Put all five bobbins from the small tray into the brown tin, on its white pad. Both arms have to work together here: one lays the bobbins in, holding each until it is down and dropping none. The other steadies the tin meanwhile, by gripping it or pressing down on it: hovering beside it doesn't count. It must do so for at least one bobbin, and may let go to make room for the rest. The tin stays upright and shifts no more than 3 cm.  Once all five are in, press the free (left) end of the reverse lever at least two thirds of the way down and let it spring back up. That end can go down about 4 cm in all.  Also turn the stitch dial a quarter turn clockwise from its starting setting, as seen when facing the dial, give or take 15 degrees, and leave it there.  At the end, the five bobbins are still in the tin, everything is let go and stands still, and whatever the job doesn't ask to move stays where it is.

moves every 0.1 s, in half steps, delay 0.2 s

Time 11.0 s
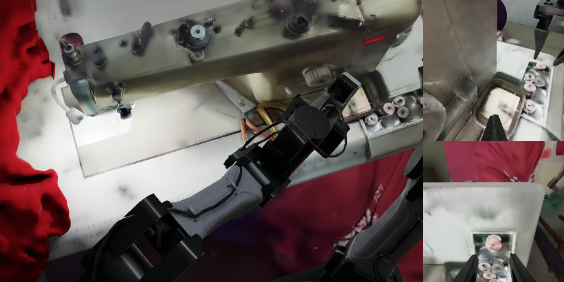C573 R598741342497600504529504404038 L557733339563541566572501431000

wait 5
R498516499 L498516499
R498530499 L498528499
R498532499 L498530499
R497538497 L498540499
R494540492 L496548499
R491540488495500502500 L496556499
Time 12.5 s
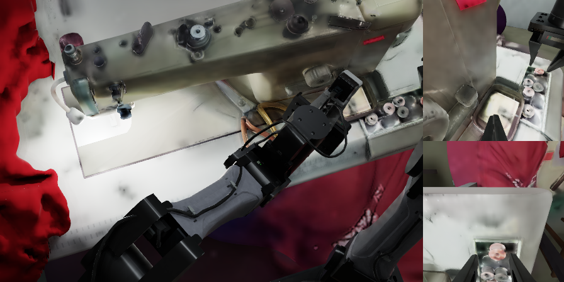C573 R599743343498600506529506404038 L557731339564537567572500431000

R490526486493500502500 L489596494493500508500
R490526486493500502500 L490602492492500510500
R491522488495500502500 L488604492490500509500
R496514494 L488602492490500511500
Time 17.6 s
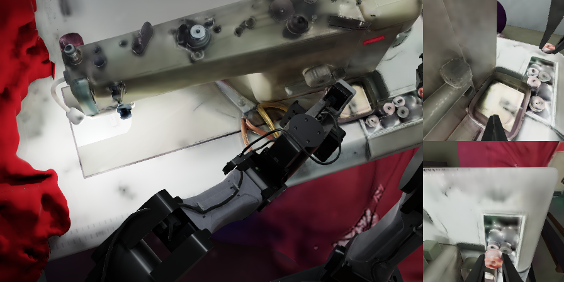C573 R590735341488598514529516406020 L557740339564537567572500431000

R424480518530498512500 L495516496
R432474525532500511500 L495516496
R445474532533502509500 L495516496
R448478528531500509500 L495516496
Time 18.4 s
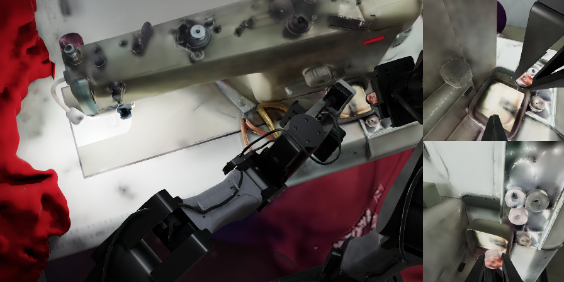C573 R570737340476594525528532409020 L557740339564537567572500431000

R488492523516500501500 L497516497
R490494524515500499500 L494516498
R489500519513500500500 L494516498
R488502517513500500500 L495516496
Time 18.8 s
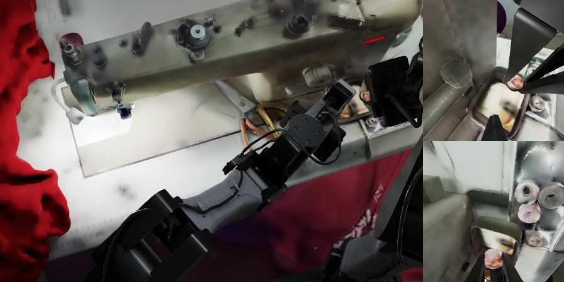C573 R568737342475592529527536411020 L557740339564537567572500431000

R492498516511500500500 L497516497
R493496514511500500500 L497516497
R495492515511498500500 L497516497
R495492513508498501500 L495516496
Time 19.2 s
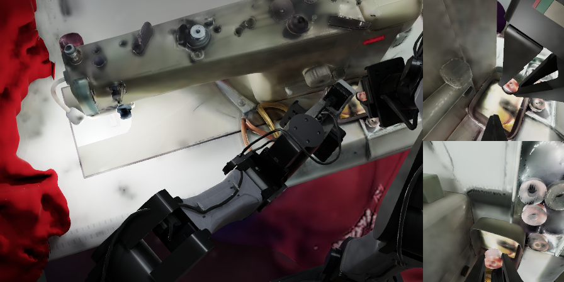C573 R567739343475592531527537411020 L557740339564537567572500431000

R496492511508498501500 L495516496
R496492511508498501500 L495516496
R497492509508498501500 L495516496
R495494507506500500500 L495516496
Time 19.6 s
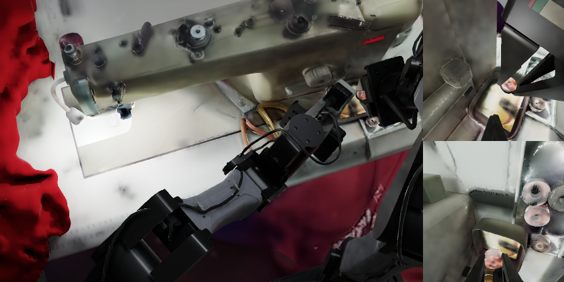C573 R567739343475592531527538411020 L557740339564537567572500431000

R497494503 L494516498
R499492504 L495516496
R501492503 L495516496
R501492503 L497516497
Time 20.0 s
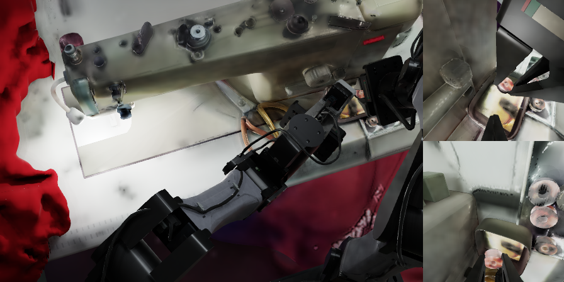C573 R566739344474591533527539412020 L557740339564537567572500431000

R502494501 L495516496
L495516496
L495516496
L494516498
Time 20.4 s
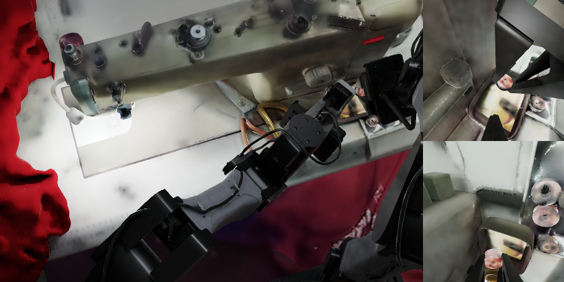C573 R566738344475590534527541413020 L557740339564537567572500431000

L494516498
R499512502 L495516496
R499522504 L497516497
R499528504 L497516497
R498532506 L495516496
R500534506 L495516496
R500536506 L494516498
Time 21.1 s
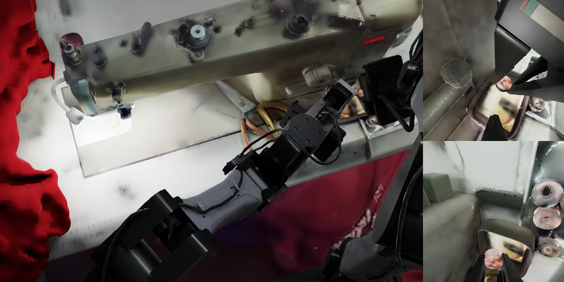C573 R566739345475590536527542413020 L557740339564537567572500431000

R500538506 L494516498
R498538506 L495516496
R498534506 L497516497
R497528501 L497516497
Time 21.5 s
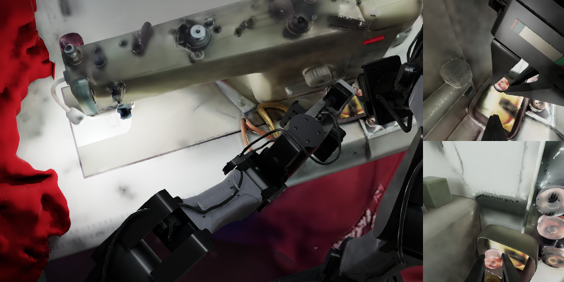C573 R566741346475590536527542413020 L557740339564537567572500431000

R498524499494498500500 L497516497
R499524497493498502500 L497516497
R499524497493500502500 L495516496
R499522497493500502500 L494516498
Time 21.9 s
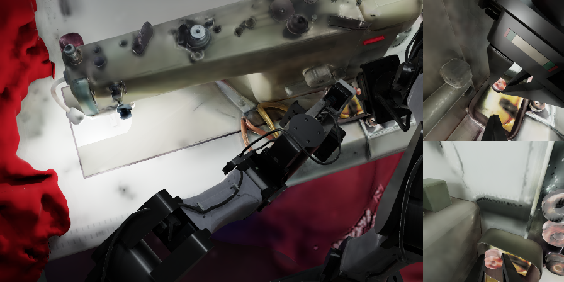C573 R566742347475590537527543414020 L557740339564537567572500431000

R501516498 L494516498
R500508500 L495516496
R502504501 L497516497
R502504501 L497516497
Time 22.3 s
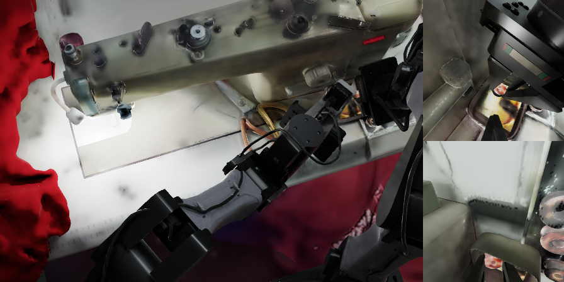C573 R566744346475590534527541413020 L557740339564537567572500431000

L495516496
L497516497
L495516496
L495516496
L495516496
L495516496
L495516496
L494516498
R501504498499500497514 L495516496
R501502498499500497506 L495516496
R501504496 L495516496
R503506492 L494516498
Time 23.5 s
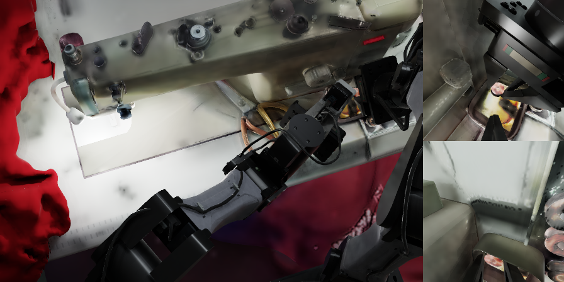C573 R566744347474590536527542413027 L557740339564537567572500431000

R503506492 L494516498
R503506492 L495516496
R503506492 L498516495
R503482486 L497516497
R505460480 L495516496
R510438476 L495516496
R514418471 L495516496
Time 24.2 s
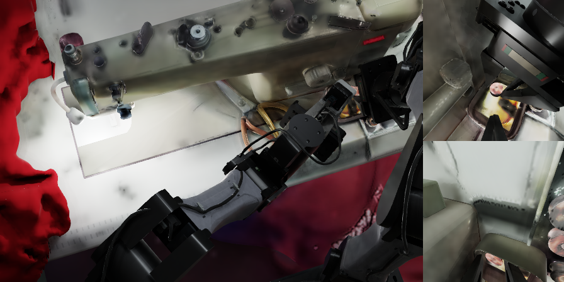C573 R566744347474590535527542413026 L557740339564537567572500431000

R523414476492500499500 L500506500497500503500
R534418482485502499500 L503498503499500502500
R543440481473504499500 L506486506500500500500
R540464470461506501500 L509476510501500498500
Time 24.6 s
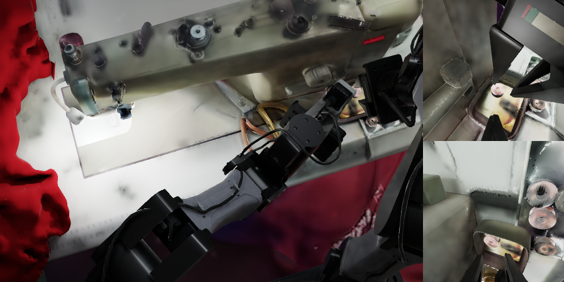C573 R567738344475592530526536411026 L557740339564537567572500431000

R540488459450506504500 L513464511504500495500
R538490452448508503500 L517450512506500494500
R537492454451506502500 L520434515510500491500
R532494456457506502500 L519422517511500487500
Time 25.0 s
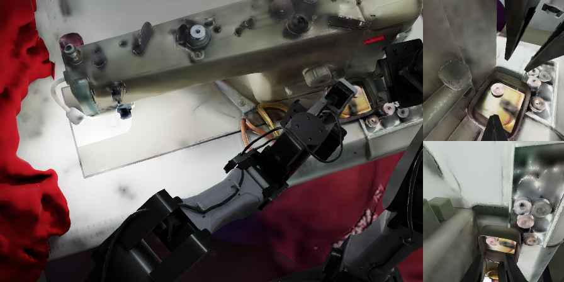C573 R576735345478597512523517404026 L557740339564539567572500431000

R521492459467506503500 L519418517513500486500
R511496463480504504500 L519412517515500482500
R504496470488504504500 L519406517517500481500
R503498478494504504500 L519400517517500481500
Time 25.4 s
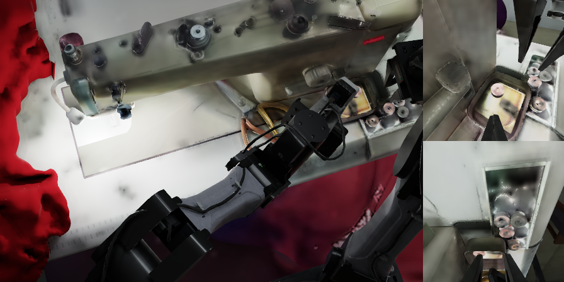C573 R579737342478598496522501403026 L558740339563541566572500431000

R503504480494504504500 L520396515518500479500
R503508480494504504500 L520392515518500479500
R503512480496504505500 L520388515518500479500
R503514484 L519382517521500478500
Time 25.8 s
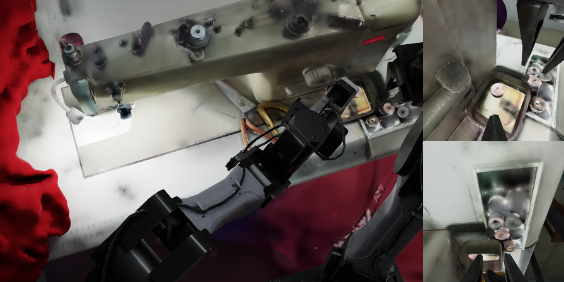C573 R580738341479598495522500402026 L558740339563541566572500431000

R505508487 L519382517521500478500
R505502491 L519382517521500478500
R505498493 L520384515519500477500
R505496493 L520384515518500479500
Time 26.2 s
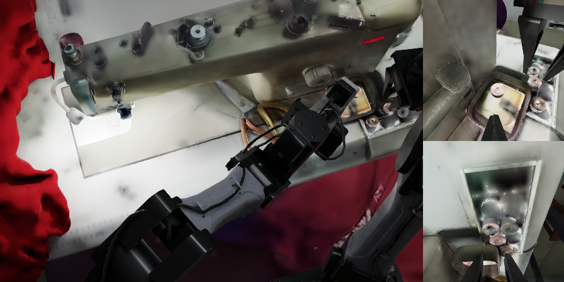C573 R579740340478597493522498402026 L558740339563541566572500431000

R503496491 L518386515518500479500
R501496492 L518388515518500479500
R499494496 L518390515518500479500
R497492501 L518394515518500479500
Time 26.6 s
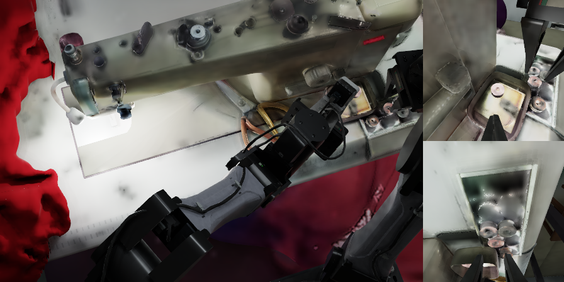C573 R580741339478597493520498402026 L557739339563541566572501431000

R497492501 L516410514517500481500
R497492501 L511438510513500486500
R497492501 L506470506510500491500
R497492501 L503494503504500495500
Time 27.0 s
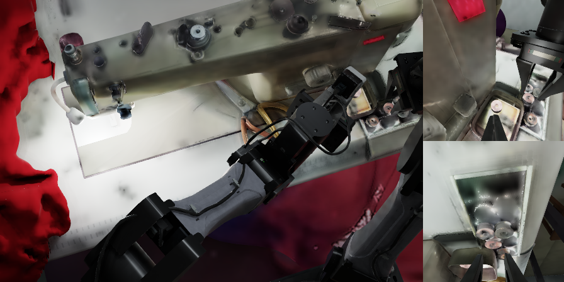C573 R581741339477597493520498402026 L559728341565534568572500431000

R497492501
R497492501 L500506500
R498492499 L500510500
R500494500 L498512499
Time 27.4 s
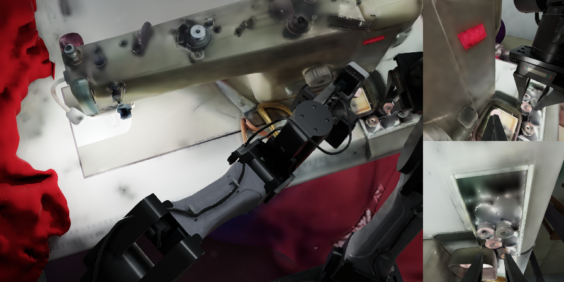C573 R580741339477597493520498402026 L560725341566530569572499431000

R500494500 L498514499
R500496500 L498516499
L499516497
L499516497
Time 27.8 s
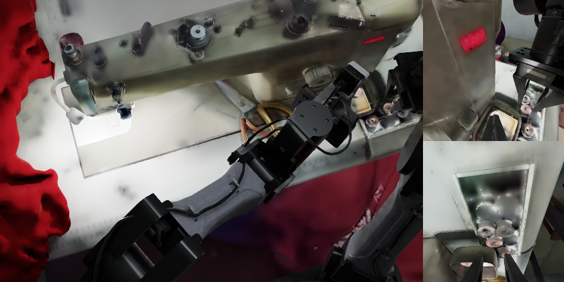C573 R580741339477597494520499402026 L560724342566529569572499431000

L499516497
R499508497498500499511 L498514499
R499514497498500499511 L498514499
R497520497498500499506 L498514499
R497526497 L499514497
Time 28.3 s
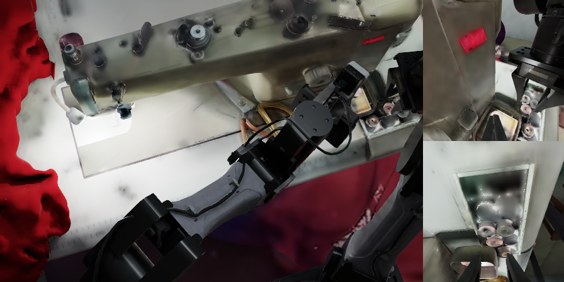C573 R580740339477597494520499402033 L560724342566529569572499431000

R498526499 L499514497
R502528505 L498514499
R504530508 L498514499
R505528510 L499514497
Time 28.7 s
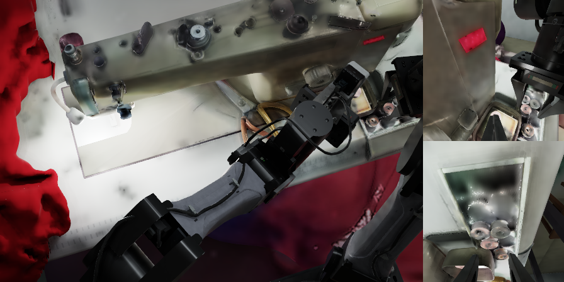C573 R579742337476597492520497402036 L560724342566529569572499431000

R503526510 L499512497
R504522508 L498512499
R502522505 L498512499
R502522505 L499512497
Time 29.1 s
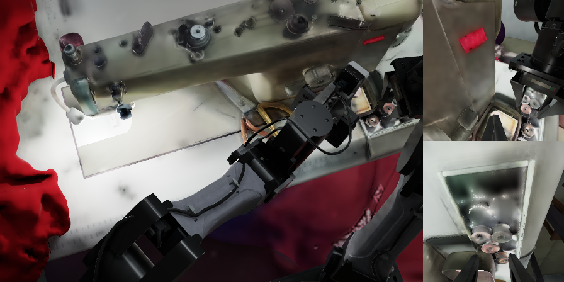C573 R580743338477597493520498402036 L560724342566529569572499431000

R502522505 L501512498
R501520504 L500510500
R500518500 L500508500
R499516497 L500506500
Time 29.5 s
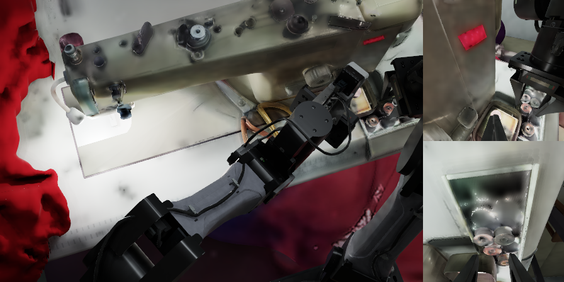C573 R580744339477597495520500402036 L560725341566529569572499431000

R499510497
R500504500
hold
hold
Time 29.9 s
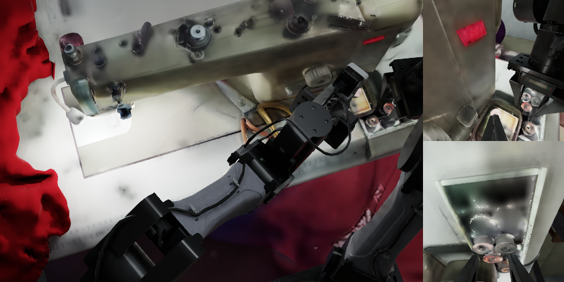C573 R580746338477597494520499402036 L560726341566530569572499431000

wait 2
R500498500500500500479 L487474489
R500498500500500500479 L474450476
R500498500500500500489 L464424469
L453388458504500495500
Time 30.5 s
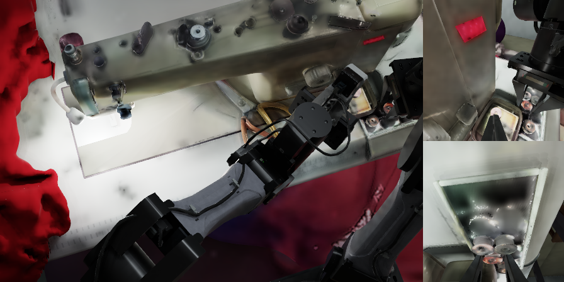C573 R580746338477597494520499402020 L558730340565534568572500431000

L449364453508500490500
L441376445508500490500
R500482500503502499506 L439404443506500494500
R500466500506504496500 L438424440504500495500
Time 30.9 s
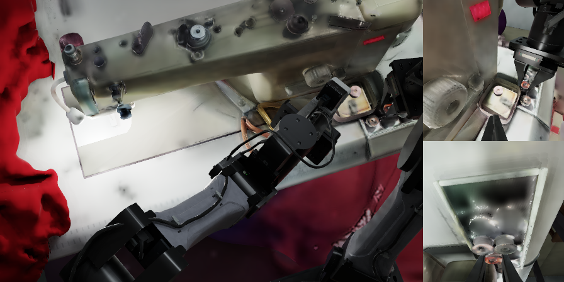C573 R580746338477597494520499402020 L549724332564537567572500431000

R502450501508506494500 L440428441505500493500
R497436501513508494500 L440420441507500492500
R493424502516510491500 L443414440508500490500
R487424500516510491500 L445414440508500488500
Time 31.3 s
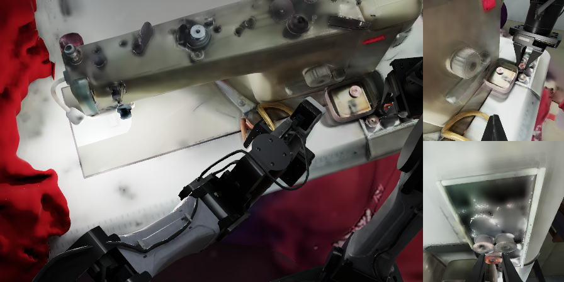C573 R580745339477597495519500402020 L539724324562543566573501431000

R478442497517512489500 L445418440508500490500
R471462492517516489500 L445426439507500492500
R472474496522518486500 L443432438505500491500
R479478512530522481500 L439438437504500495500
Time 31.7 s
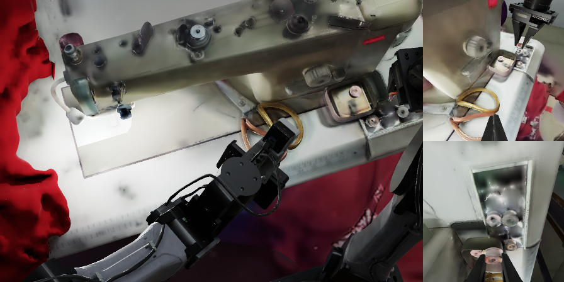C573 R579736340482598504515507401020 L528720314562544565572501431000

R485478524535522478500 L439446438
R488478530535522478500 L444454442501500498500
R498478531532518481500 L458464456
R500480532533520480500 L466464465
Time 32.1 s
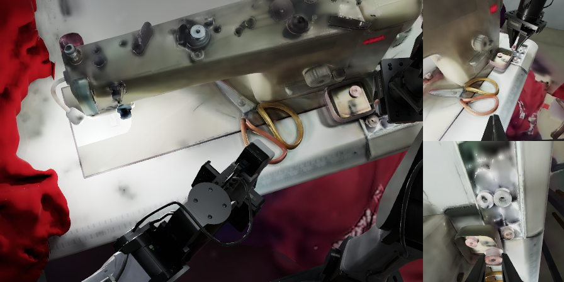C573 R572735337488598512509514401020 L519714305563542566572501431000

R500482532535520478500 L471464469
R496482530535520478500 L473462469
R502478530532516481500 L478464473
R510480533526514486500 L484472480
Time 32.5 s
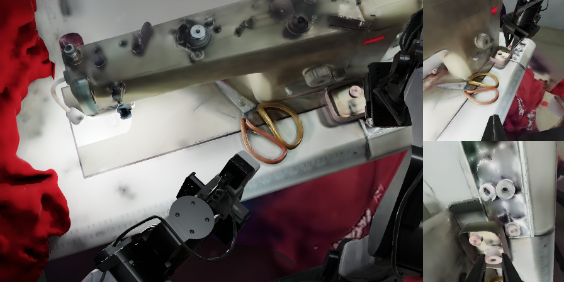C573 R569736338495598521503521402019 L514711301562543565572501431000

R510486531523510489500 L488482485
R507492528518506491500 L489484488
R504496525515504493500 L491482488
R502498524515504493500 L491480488
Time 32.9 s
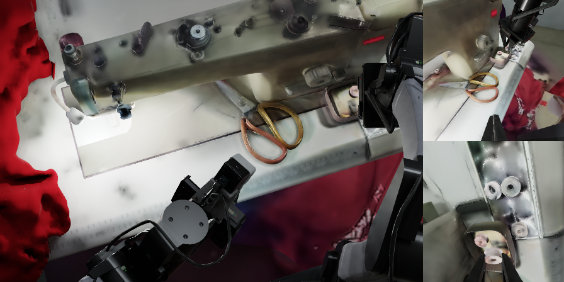C573 R569737339501596528500528404019 L513710300563543565572501431000

R503502522513504494500 L491480488
R503500516511502493500 L493480491
R507496517510502495500 L496486494
R507496515508502494500 L499498497
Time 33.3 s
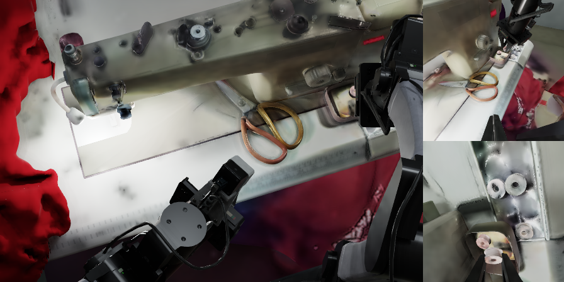C573 R568738341501595530499530405019 L512708298563542565572501430000

R506496513508502494500
R506496513508502494500
R506496513508502494500
R505496510506502496500
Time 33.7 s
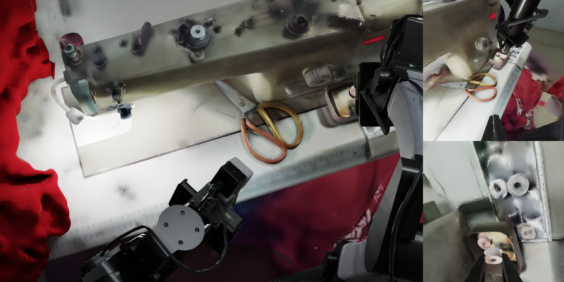C573 R568738341502595531499531405019 L512707298563542565572500430000

R504494508506502496500
R502496505
R501496503
R499494502
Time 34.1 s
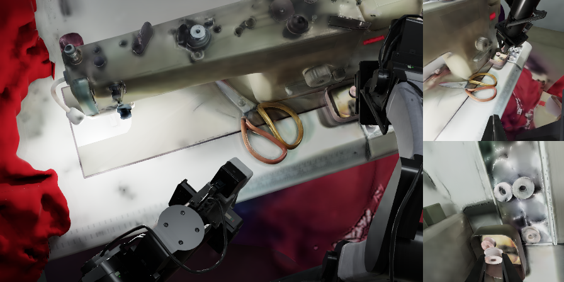C573 R569738342504594533499533406019 L512707298563542565572500430000

R499494502
R499494502
R500494500
R500494500
R500494500
R500496500
hold
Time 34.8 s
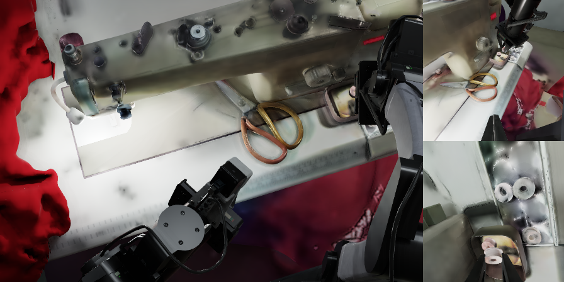C573 R569738343505594533499534406019 L512707298563542565572500431000

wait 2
R502510501
R503520499
R504526499
R504528499
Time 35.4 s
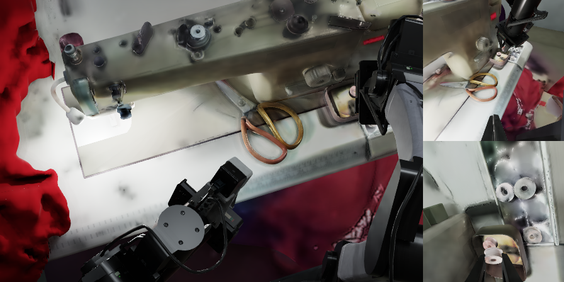C573 R569738343505594534499534406019 L512707298563542565572500431000

R505526504
R503528503
R504534501
R503538499
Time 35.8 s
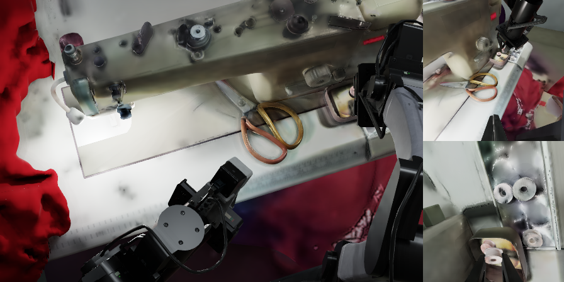C573 R569739343505593536499536407019 L512707298563542565572500431000

R503534499495498502500
R503526499
R503522499
R503520497
